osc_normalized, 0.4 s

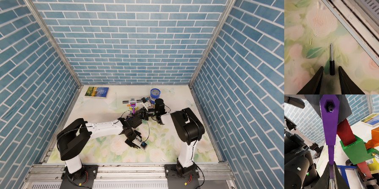R 312 -16 142, -12 99 -5, 82 7 -56, 9. L 145 -41 22, -30 -40 -86, -79 62 -1, 36. Camera -53 -58 801, 64 -1 -77, -1 -100 1

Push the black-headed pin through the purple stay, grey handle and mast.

[0.000, 0.000, 0.000, 0.000, 0.000, 0.000, 1.00, 0.002, 0.000, -0.004, 0.000, 0.000, 0.000, 0.21]
